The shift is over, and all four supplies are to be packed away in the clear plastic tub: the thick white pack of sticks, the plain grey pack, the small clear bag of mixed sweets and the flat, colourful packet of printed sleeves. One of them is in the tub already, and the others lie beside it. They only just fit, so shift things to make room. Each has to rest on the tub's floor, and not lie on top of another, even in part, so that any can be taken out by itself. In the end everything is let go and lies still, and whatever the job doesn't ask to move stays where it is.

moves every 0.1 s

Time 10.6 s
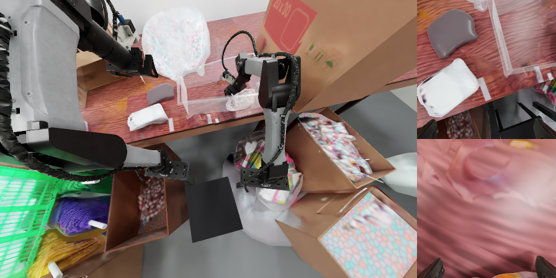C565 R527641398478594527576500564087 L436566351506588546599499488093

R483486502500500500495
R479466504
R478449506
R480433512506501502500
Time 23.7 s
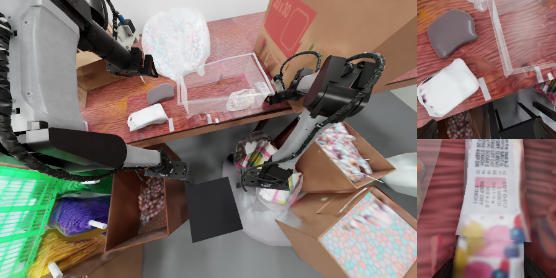C565 R586640385480581556595503530065 L436566351506588546599500488093

R507432504503500498490
R509417509506500497490
R509409509508500496490
R508430508507500496490
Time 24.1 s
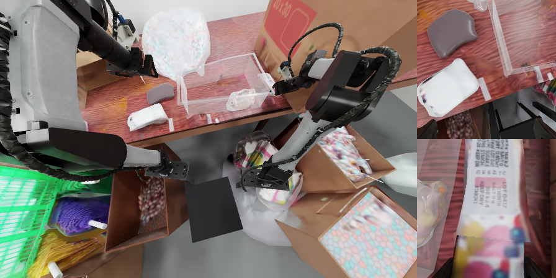C565 R587622386480581555596503529065 L436566351506588546599500488093

R505433504506499497490
R503432502504499498490
R496429506505495497490
R490429510507492496490
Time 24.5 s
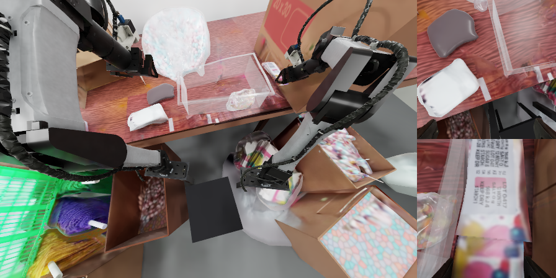C565 R587605387480581555595503530065 L436566351506588546599500488093

R475450510506485496490
R463469511505480496490
R452486514504476496490
R450495516505474496490
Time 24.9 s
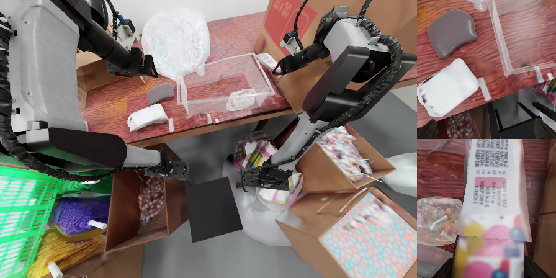C565 R576597388472581552589501546065 L436566351506588546599500488093

R464497515505480497490
R466495515507480497490
R465491516509479496490
R468490516510481497490
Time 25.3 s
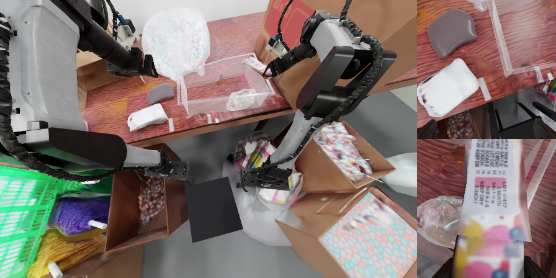C565 R565599390464582545579501562065 L436566351506588546599500488093

R462491515510479497490
R460492514509478498490
R466492514509481498490
R462493512509480499490
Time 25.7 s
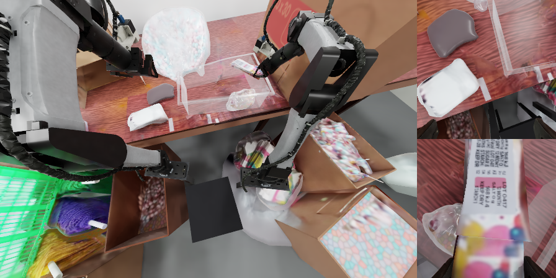C565 R553600391457582539566499576065 L436566351506588546599500488093

R460494510509479499490
R465492510509481499490
R461493509510480500490
R458493506510479500490
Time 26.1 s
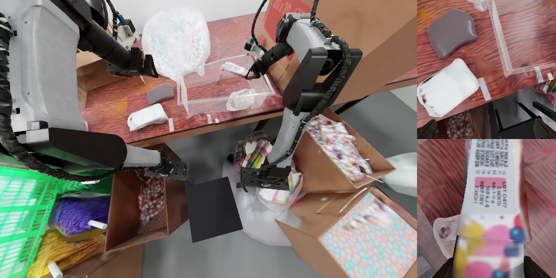C565 R542601391451581532551497586065 L436566351506588546599500488093

R464493507510481501490
R460494506510479501490
R458494504510479502490
R463494504509481502490
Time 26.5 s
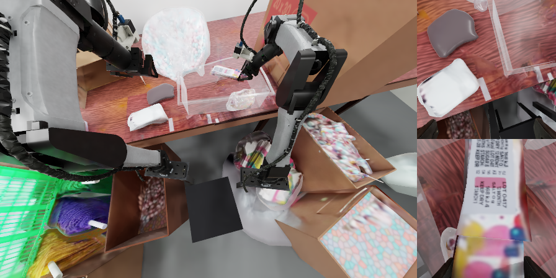C565 R531602391445580525534494594065 L436566351506588546599500488093

R459494501509480502490
R457495500510479502490
R462495500509481502490
R459496498509480503490
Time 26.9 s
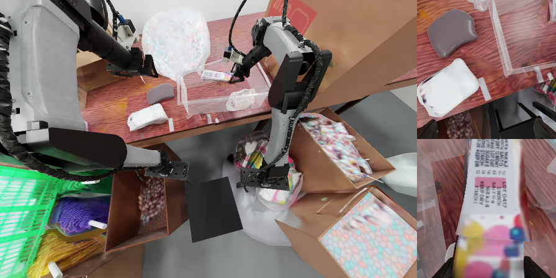C565 R519603388441579517516491598065 L436566351506588546599500488093

R458496496509479504490
R464496497508482504490
R464505496505482504490
R466514495503482504490
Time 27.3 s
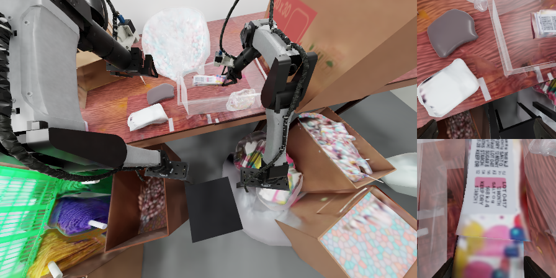C565 R509605386438578508499490599065 L436566351506588546599500488093

R472526496499485503490
R479532497497488502490
R485530500497491501490
R490515503500494502490
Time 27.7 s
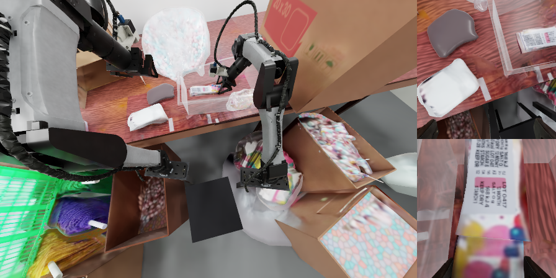C565 R504617384438578495489498599065 L436566351506588546599500488093

R491510503501495502490
R490507503501495502490
R490509503500496502490
R490511503500496502490
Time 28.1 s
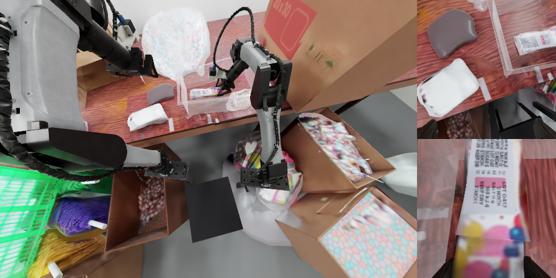C565 R503621384439579491487501599065 L436566351506588546599500488093

R491510501499496502490
R491506502501496502490
R491504503501496503490
R492504502501497502490
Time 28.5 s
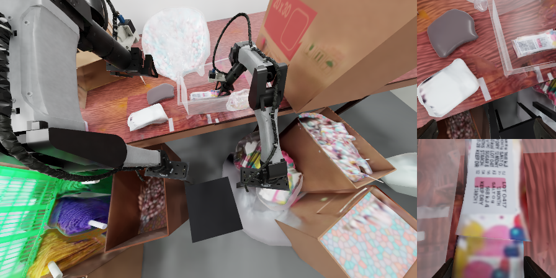C565 R503625383439579488486504599065 L436566351506588546599500488093

R491505502501497502490
R492504502501497502490
R492501502502497503490
R493500503503497503490
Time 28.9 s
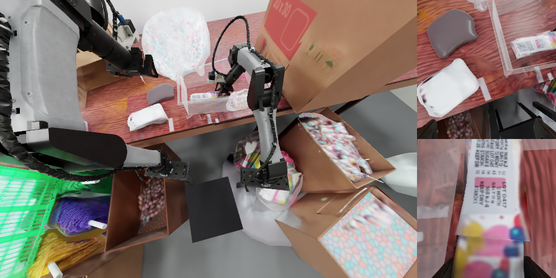C565 R502627383440579486485506599065 L436566351506588546599500488093

R493498503503498503490
R493497503503498503490
R493497503503498503490
R493498503503498503490
R494498503503498502490
